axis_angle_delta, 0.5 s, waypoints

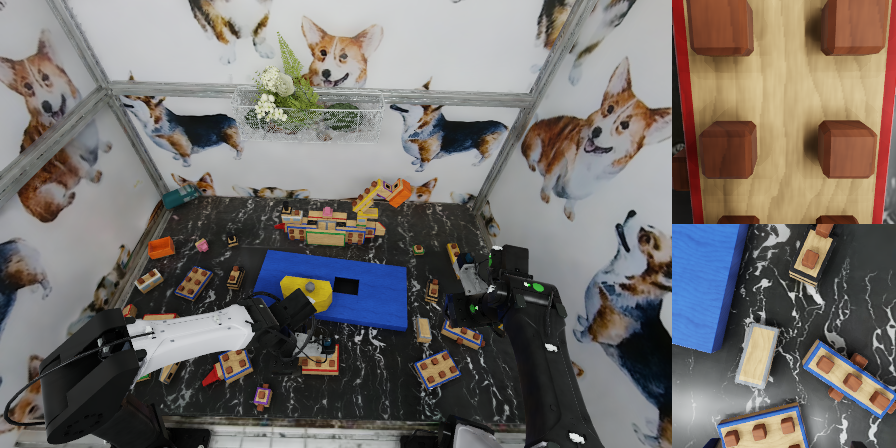R 250 -335 166, 34 11 -93, 13 -99 -7, 56. L 183 27 34, 0 -28 -96, -100 1 0, 64. Camera -49 -51 803, 65 0 -76, 2 -100 2

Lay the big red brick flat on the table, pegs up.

right position: -0.1 -1.2 0.1; rotation: -0.93 -0.37 0.04 4.2; gripper: 5.7
left position: -0.2 0.6 -0.9; rotation: 0.99 -0.12 0.03 1.7; gripper: 2.3
